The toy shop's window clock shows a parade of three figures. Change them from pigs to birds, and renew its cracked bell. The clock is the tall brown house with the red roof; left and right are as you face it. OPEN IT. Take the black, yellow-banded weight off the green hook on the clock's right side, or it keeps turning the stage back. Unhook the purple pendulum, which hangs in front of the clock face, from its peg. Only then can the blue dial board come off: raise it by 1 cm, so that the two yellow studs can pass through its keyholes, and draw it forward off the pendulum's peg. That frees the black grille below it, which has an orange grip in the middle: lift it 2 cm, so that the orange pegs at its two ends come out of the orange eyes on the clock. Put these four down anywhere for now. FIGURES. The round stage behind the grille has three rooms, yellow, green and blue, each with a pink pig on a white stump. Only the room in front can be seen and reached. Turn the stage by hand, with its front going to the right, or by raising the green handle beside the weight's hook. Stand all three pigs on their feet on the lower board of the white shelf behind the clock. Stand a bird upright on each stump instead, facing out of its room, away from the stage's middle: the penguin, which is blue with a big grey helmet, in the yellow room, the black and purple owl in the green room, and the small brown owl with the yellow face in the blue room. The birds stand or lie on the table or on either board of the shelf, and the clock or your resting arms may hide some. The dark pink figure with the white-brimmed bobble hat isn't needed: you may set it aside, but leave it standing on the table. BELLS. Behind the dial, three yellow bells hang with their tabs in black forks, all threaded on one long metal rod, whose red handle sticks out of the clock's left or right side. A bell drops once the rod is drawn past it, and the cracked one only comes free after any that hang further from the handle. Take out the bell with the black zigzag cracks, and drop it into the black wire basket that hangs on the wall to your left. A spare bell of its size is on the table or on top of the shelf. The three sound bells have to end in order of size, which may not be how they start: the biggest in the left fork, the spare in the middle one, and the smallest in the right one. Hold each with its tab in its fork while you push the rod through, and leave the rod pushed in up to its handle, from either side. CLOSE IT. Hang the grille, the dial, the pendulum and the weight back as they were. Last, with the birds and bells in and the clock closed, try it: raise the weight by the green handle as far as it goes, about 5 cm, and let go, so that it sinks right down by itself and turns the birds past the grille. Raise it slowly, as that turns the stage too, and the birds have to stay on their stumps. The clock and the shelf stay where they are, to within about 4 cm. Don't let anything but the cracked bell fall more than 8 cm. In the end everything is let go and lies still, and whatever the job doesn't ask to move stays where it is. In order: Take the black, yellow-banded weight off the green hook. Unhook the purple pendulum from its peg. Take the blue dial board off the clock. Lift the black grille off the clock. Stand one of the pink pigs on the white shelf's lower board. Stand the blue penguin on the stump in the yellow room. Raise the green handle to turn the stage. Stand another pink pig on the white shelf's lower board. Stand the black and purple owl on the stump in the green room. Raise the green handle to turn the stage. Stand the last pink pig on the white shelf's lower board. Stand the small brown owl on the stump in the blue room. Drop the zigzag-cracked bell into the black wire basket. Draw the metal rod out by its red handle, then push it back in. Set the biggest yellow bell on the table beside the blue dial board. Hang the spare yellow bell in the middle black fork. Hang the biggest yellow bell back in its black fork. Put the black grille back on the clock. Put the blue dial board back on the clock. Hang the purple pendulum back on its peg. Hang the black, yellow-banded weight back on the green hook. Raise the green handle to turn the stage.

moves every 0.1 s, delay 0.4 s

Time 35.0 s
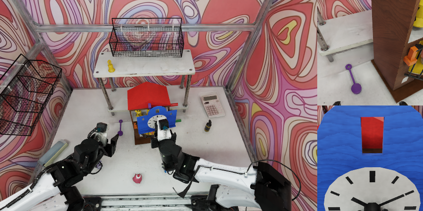C551 R502658352474512596597506525015 L451672345524536590596505472050

R551501511468501502490 L544486499520480484500
R555511504464502500490 L549483498520482482500
R559533490461504497490 L546485496518484483500
R551549473459501496490 L541489495516485485500
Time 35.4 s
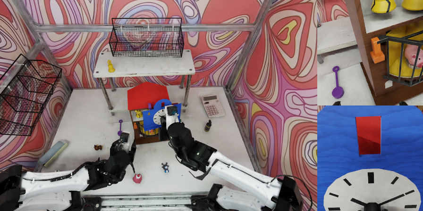C551 R508653356465531588594515531015 L468682343513527595598514483050

R544560458461500496490 L532490495513487488500
R540561453465501495490 L526490494511489490500
R539560452469502494490 L513489495507491492500
R541563452471503493490 L504489495504493494500
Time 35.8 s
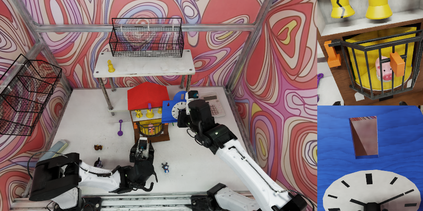C551 R530655361474558577596524515015 L485685343504511599600509495050

R543560453472504493490 L498489496502495495500
R543556455474504493490 L499492496502496497500
R543555456475504493490 L500494496501498498500
R543556457474503493490 L501496496
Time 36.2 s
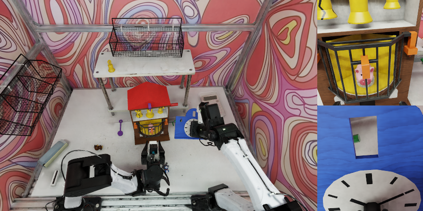C551 R545675350482583552597522499015 L494685342497501600600503503050

R541555459474503493490 L502499496
R540553461475502493490 L502499498
R531544471482500493490
R523537480488498494490
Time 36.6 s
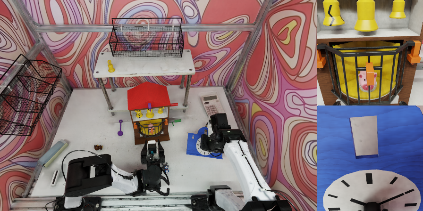C551 R560694337492596528597514482015 L493683342494500600600499506050

R514527491495496495490 L500502500
R509522497498496497490 L500502500
R506515499499496497490
R504510499499497498490
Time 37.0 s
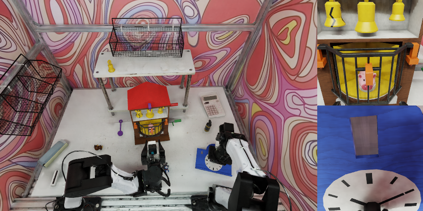C551 R571711325497600503596504472015 L494682341493499600600498507050

R503505498499497498490
R502505497499497499490
R502505497499497499490
R502505497499497499490
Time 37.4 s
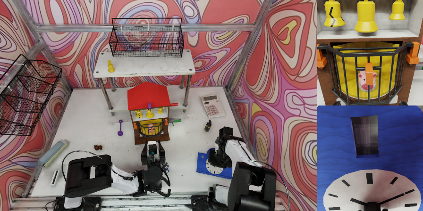C551 R573718324499600500596501473015 L494682341493499600600499507050

R502505497499497499490
R502505497499497499490
R502505497499497499490
R502505497499497499490
R501503497499497499490 L500500512500496500500
R501501498499497499490 L500500524500493500500
R501500498499497499490 L500499530500493500500
R501498499499497499490 L497499534500494500500
R501498499499497499522 L496499531
R501498499499498499522 L499499529
R501498499499498499518 L501500520
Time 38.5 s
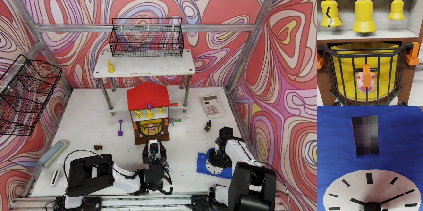C551 R573718324499600500596501473015 L495682344491499600600499509050

R501498497498498499500 L503499512
R501486496498498499500 L504499506
R501475495498498499500 L504499504
R500462496500497499500 L503499504
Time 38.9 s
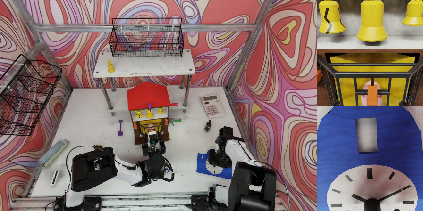C551 R573718325499600502596501473035 L492682353485500599599499515050

R498456496501496499500 L503499504
R489452499509493500500 L502499504
R479452503516489500500 L500499503
R470450510524486500500 L499500502
